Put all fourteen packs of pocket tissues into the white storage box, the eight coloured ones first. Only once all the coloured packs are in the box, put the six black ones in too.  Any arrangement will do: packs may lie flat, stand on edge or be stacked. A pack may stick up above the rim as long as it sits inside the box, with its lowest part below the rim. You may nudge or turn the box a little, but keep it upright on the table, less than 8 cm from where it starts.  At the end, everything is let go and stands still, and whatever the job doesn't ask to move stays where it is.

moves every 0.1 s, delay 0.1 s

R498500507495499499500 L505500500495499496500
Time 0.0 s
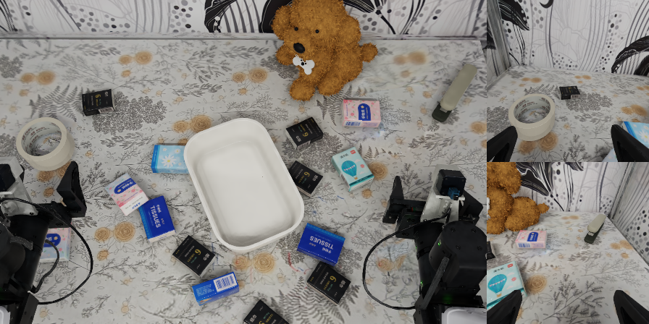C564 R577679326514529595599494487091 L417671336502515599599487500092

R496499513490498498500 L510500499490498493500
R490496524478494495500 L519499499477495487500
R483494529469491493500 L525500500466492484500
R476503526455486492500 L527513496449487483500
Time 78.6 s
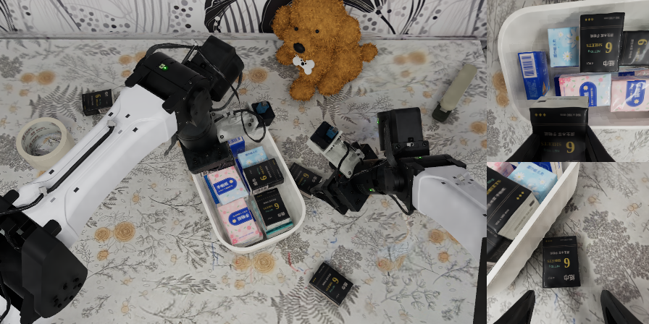C564 R537692337448579532559506580065 L485677339513599511536505407038

R492500497501496504500 L499524513501497502490
R492500496501496504500 L497523511500497502490
R492500496501496504500 L497520510500497502490
R492500496501496504500 L497520509500497502490
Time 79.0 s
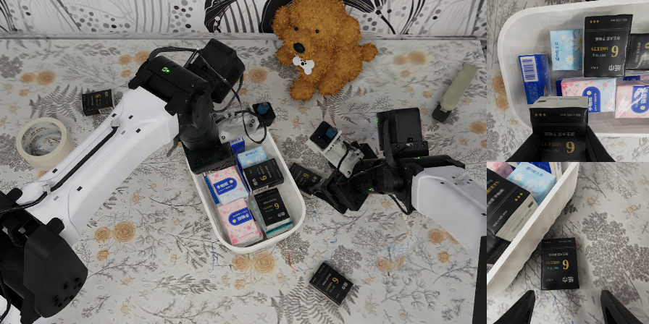C564 R537692337448579533559506581065 L486678340513598512536506407038

R493500497501496503500 L497519509499497502490
R495499498501497502500 L497518509499497502490
R498500499 L497515508500497502490
L498509507
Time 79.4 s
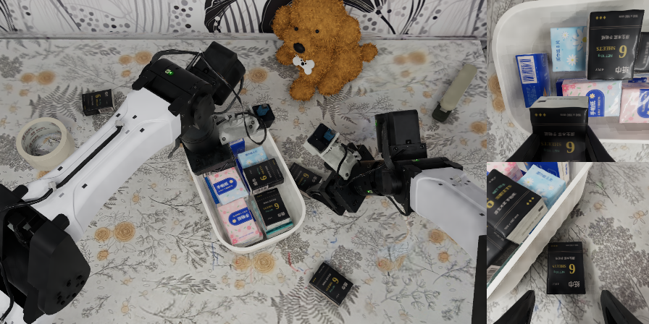C564 R535692337444577531556507583065 L485683341512599511538506408038

L500502504
hold
hold
hold
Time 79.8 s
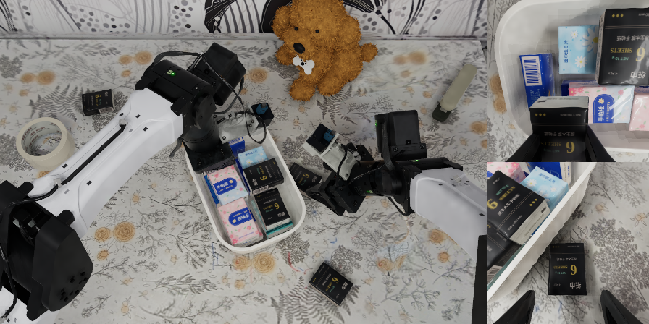C564 R535692337444577531555507583065 L485683343511599513539507408038

hold
R498509501499497500500 L499506497
R495517501499494500500 L498512496499502500490
R493521502500493500500 L499514497
R492517506502494500500 L501510500
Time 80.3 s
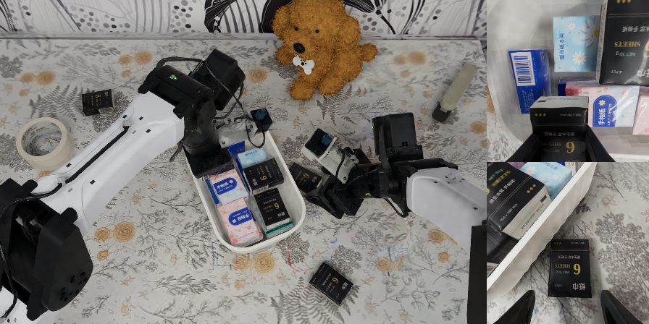C564 R535697336443578527553509584065 L484687341510599510539506408038

R492510509504496501500 L503503503503501498490
R494508509504498501500 L503500503502501498490
R496509506502499500493 L502496502502501498490
R498509502500500499493 L502495501
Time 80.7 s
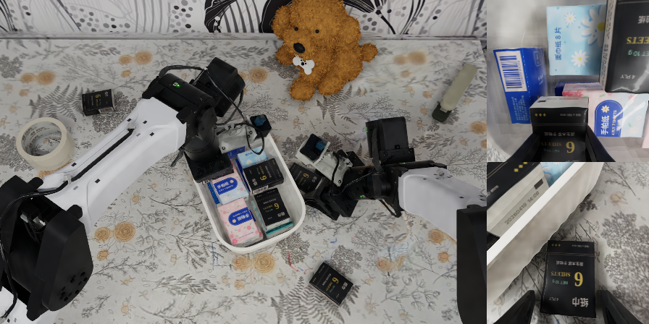C564 R533701338441576528549506587062 L484691342510599511539506408038

R500509499498500499463 L501495500501502499508
R500508496497500498466 L501494499
R500508495496501498482 L501494499
R501508495496501498487 L501494499
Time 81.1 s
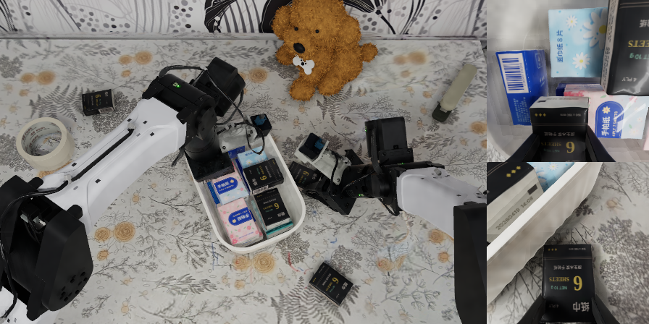C564 R533701339441575529549505587039 L485691342510599511539506408038

R501508495496501498487 L501494499
R501507495496501498487 L501495499
R501502495496501498490 L501495499501501499515
R501495495496501498490 L501495499501500499515
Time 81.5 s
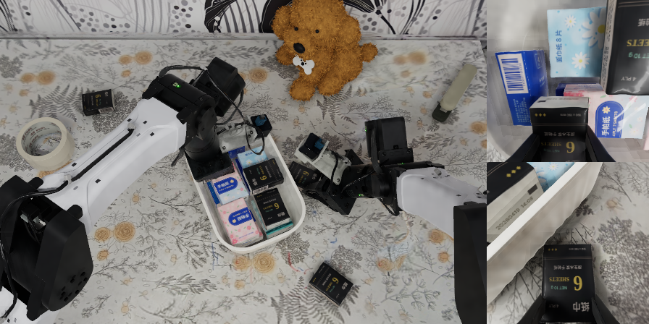C564 R532701339441575529549505587039 L485691342510599511538506408041

R504489497497501499490 L501492499501500499509
R507483498497501499490 L501488500
R513468500497503500490 L501479500
R518454502496505501490 L501471500
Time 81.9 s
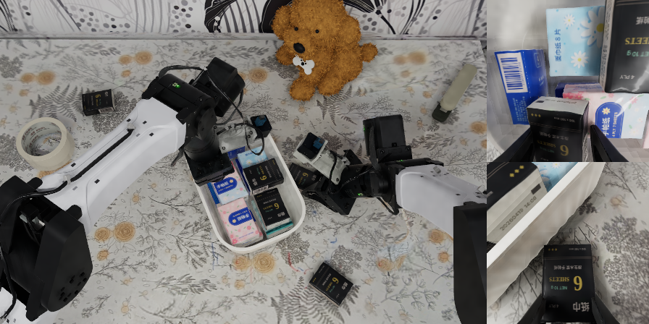C564 R532701337442577524549509587039 L484690341510599511538506408052

R518435502497503501490 L491460506502499497500
R517419504500500502490 L481456510502498497500
R505419497502491501490 L455460519503497495500
R494427486502484500490 L437463529505497493500
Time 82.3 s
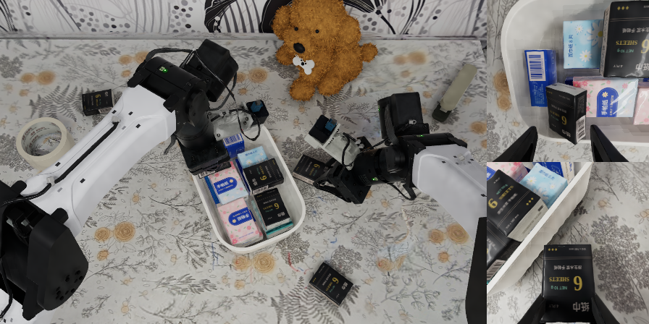C564 R537688338443579521551514585039 L482681344513598513539507408052

R478445472501473500490 L424472535507498491500
R464457462501464500490 L422482539507500490500
R452471457503458501490 L428496541508502490500
R448485457503455503490 L434504544509504489500
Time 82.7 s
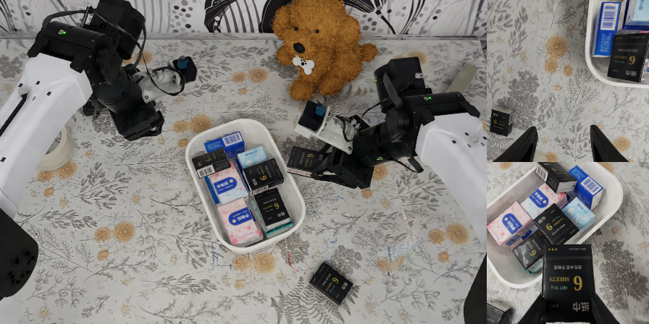C564 R529673335442581508528511595039 L455672357519596520547509412052

R453497460503458505490 L438514546509505489509
R457499466504462507490 L440525549509506489509
R464498474506469508490 L451540549508506491514
R468496480507474510490 L460549545506506492510
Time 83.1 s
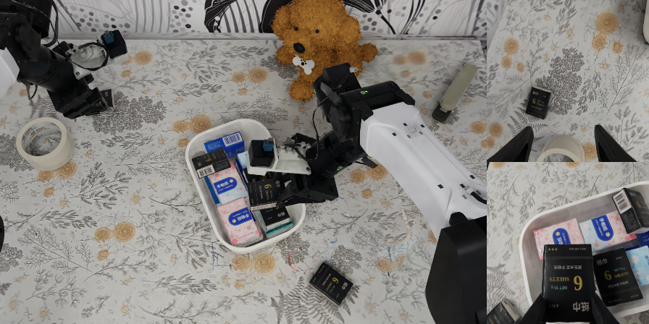C564 R511677323444581480482511598039 L428675373528591529549512414065

R475495487507481510490 L480548536505506494510
R480495492507486509490 L493544531504506495505
R485494497506492508490 L503533521504505496500
R488494500505495508490 L506525517504504497500
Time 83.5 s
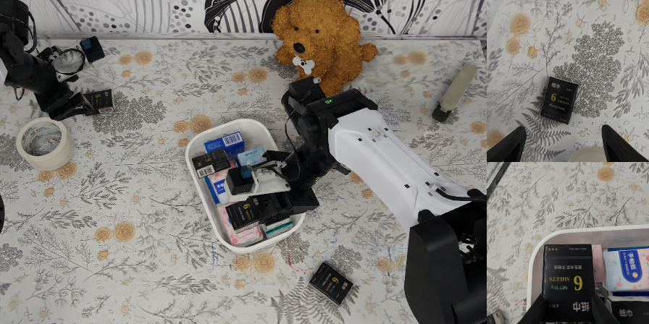C564 R504680319445580474466507594039 L421688381532590529547512413074

R492495501504497507490 L507519512503503497500
R494495502503499506490 L507520508501502498500
R495494502502499506490 L507522505
R495492502502500505490 L507523502498501498500
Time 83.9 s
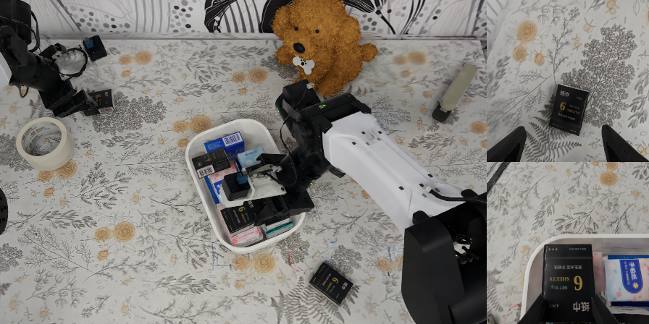C564 R503681318445579474462504593039 L421689384533588533546516412074

R496491502501500505490 L506522501497501498500
R496491501501500505490 L506521501497501498500
R497491501501500505490 L506519501497501498500
R497490501501500505490 L506518501498501498500
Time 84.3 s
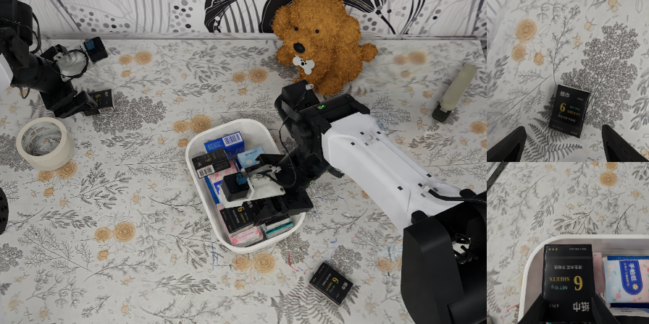C564 R502681319445579474462504593039 L421691384533588533546515412074

R498491501501500504490 L505514501
R499492501501500503490 L503506502
R500493502 L503502501
R500494502 L503502500
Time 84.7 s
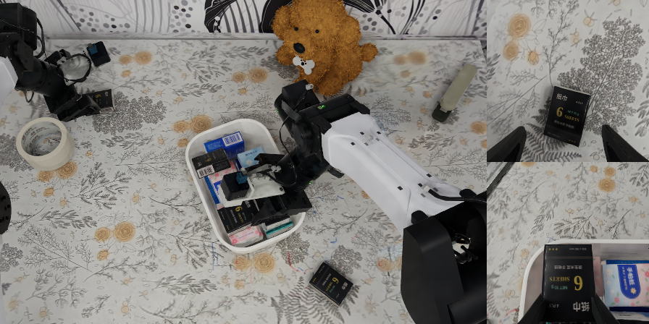C564 R502680318442577474462503592039 L422694385534588532546514412074

R500495502 L502502499
R500495501 L502502499
R500495501 L501502498
R500495501 L500502499
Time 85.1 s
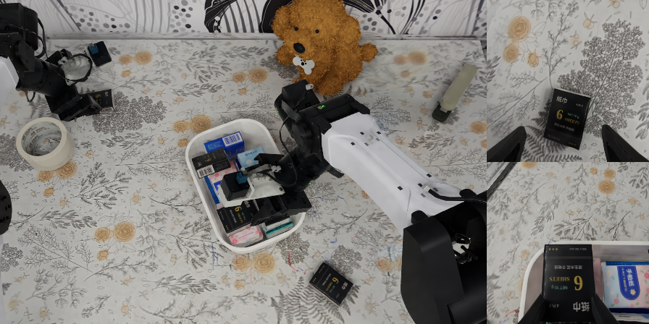C564 R501680318442577473461503592039 L422694385535588532545514412074

R500496501 L499502499
R500496501 L499500499
R500497501
hold
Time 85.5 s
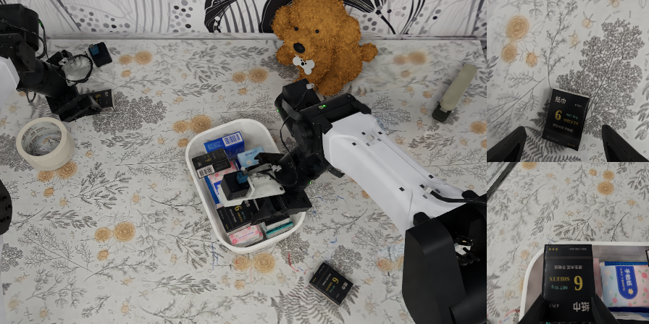C564 R501679318442577474461502592039 L422695384535588532545514412074

hold
hold
R501509500500502500490 L501508502500498500500
R501518500500504500490 L502517504499496500500
R501523499500504500490 L503521506500495500500
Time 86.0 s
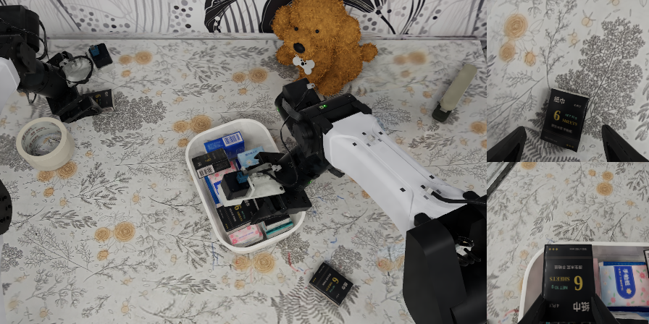C564 R501680318441577475462501592039 L422696384535588531546513412074

R501524500499503500490 L504520508501496500500
R499517503500502500508 L502517507501497501500
R499514503 L500513507502498501500
R501512500498502500515 L498507506502498502500
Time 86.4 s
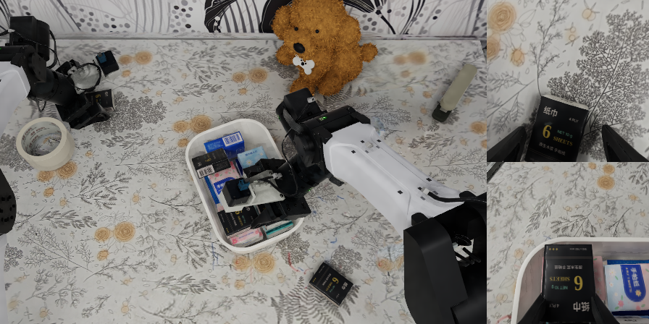C564 R501683318440577477463499593039 L424702385536588531548511413074

R502512498497502499515 L497504505
R502508497496502499509 L497502504501499502492
R502504497496502499500 L497502503500499502492
R502499497496502499500 L497502502500499502487
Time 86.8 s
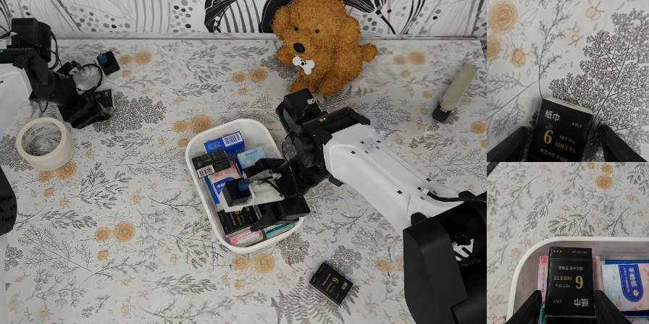C564 R501684319440577478463498593053 L424703386536588532549512414067

R502494497496502499500 L497501502500499502491
R502485497497502499500 L498501502501499502462
R501476498497502499500 L498501502501499502466
R502472498498502500500 L499498502501500501482
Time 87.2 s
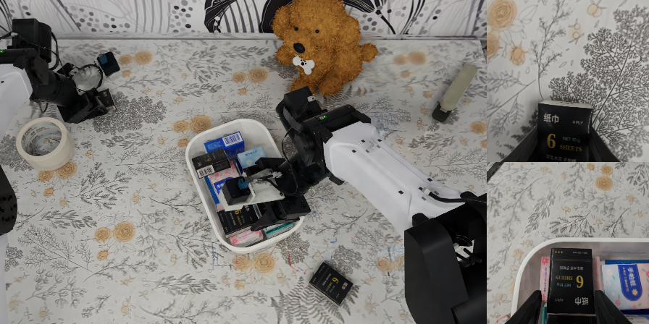C564 R501682319440577477463499593053 L424703386535588532549512414043

R502473497 L500496501500500501483
R509482491499505499500 L500487501500500500483
R514489487501509498500 L500479500500500500483
R523497481500517495500 L507462494503500500490
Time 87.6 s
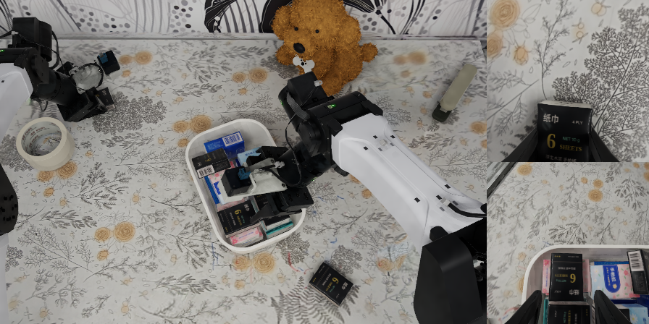C564 R502673318439577480465496593053 L423703386533588533549513414043

R529502482501523492500 L515450487506500500490
R535509484500531488500 L534440472507498499490
R539514486499536485500 L549424467511496498490
R541518487497540485500 L561422465512495496490
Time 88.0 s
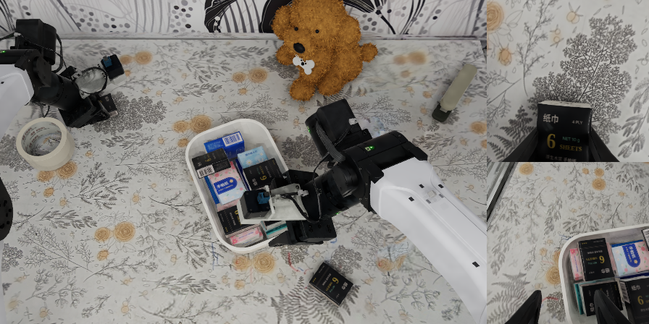C564 R512671306442581494487498599053 L431696376532590530550511414042

R542520488497542485500 L565431465511493495490
R543524488496543485505 L564448461508492494490
R543526489496543486505 L561462457504491494490
R540528490497541488507 L561469455502491494490
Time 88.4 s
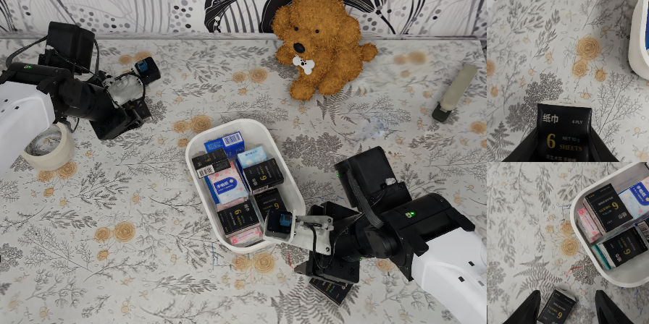C564 R523674298453588509520500598056 L451682363535587535552513416042

R538529491497538489505 L561469455502492494490
R532529494497532490507 L561472455502493495490
R527529497497527491505 L560476454502493495490
R520529500497521492505 L553484459501494497490
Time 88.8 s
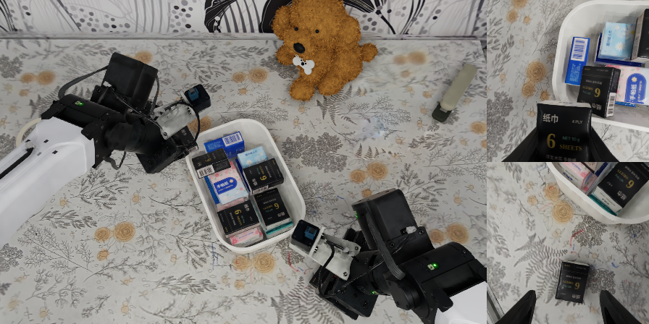C564 R534681291466592518550501586065 L473678345536587533554509416042

R516528501498516493500 L546490463500495498490
R510524503499510495500 L532496474501496500490
R507521505499507496500 L523501481501497501490
R505518505499504496500 L510504490501497501490
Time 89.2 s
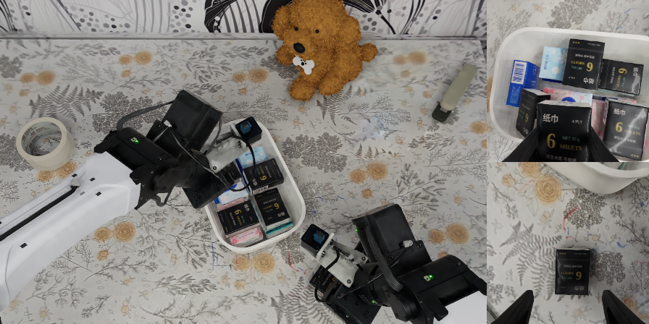C564 R538687289473594518561502579068 L491679330535589530553507415042

R504516505499504496500 L504506496501498501490
R504515505499503496500 L500507500500498501490
R504515504499503496500 L499507501
R504514503500502496500 L499503501
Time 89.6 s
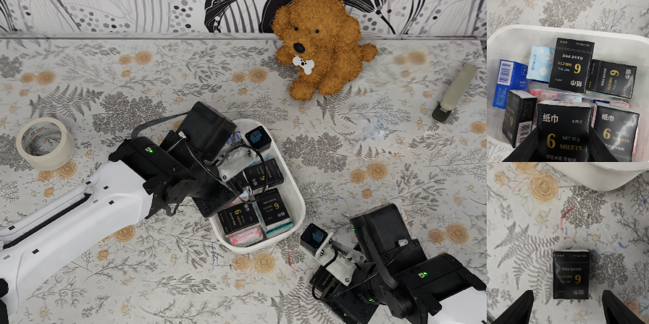C564 R538689290474595518562503578068 L492682329533590530554508416042

R504512503500502497500 L499498501
R504511502500502497500 L499497501
R504510502500502497500 L499497501
R504510502500502497500 L499497501
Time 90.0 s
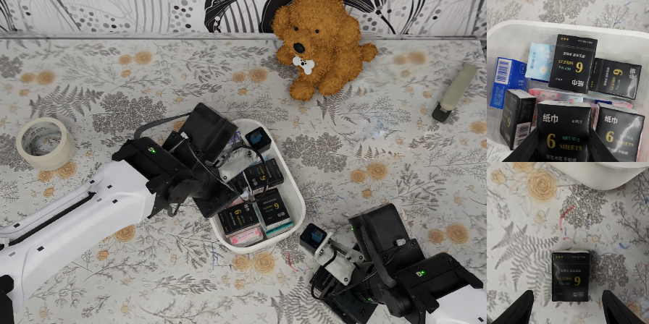C564 R538690290474595518562503578068 L492682329533590530555508417042

R504510502500502497500 L499497500
R504508502500502497500 L499496500
R503505502 L500495501
R501502502 L500493501
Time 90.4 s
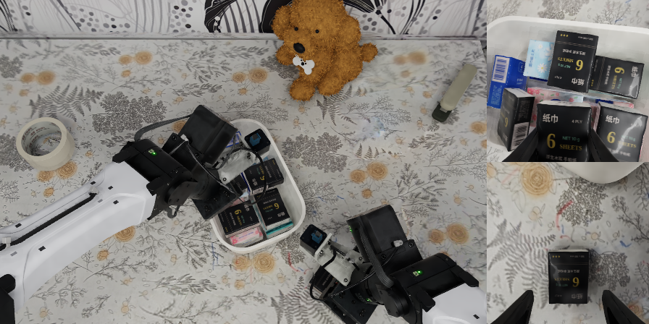C564 R539692290476595518563502578068 L492683329532590530555508417042

L500493501
L500493500
L500494500
L500494500
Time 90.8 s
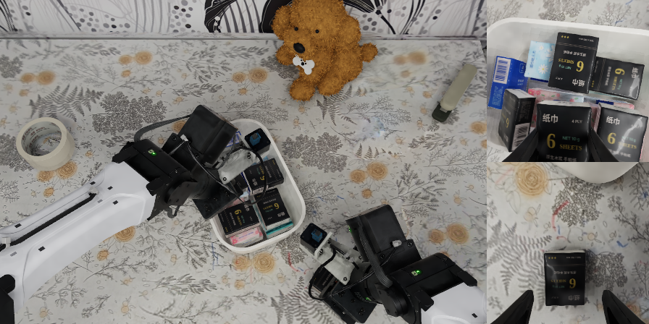C564 R539692291477595519564500577068 L492683329533590530555508417042

L500496500
hold
hold
hold
